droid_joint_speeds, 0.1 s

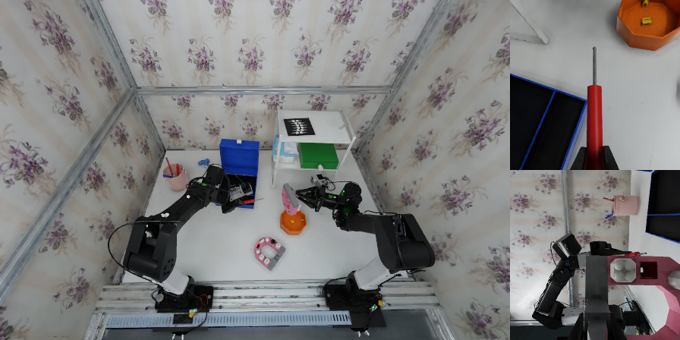R joints 3 93 32 62 -72 91, 319 -123 197, 26 97 0, -2 0 -100, 16. L joints -17 92 62 -31 33 53, 327 106 123, 23 -64 -74, -97 -23 -10, 12. Camera -119 65 882, 63 -2 -77, -1 -100 1

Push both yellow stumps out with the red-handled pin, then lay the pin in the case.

[0.00, -0.01, 0.00, -0.02, 0.00, 0.00, 1.00, 0.52, 0.94, 1.11, -0.68, 0.24, 1.29, 1.00]
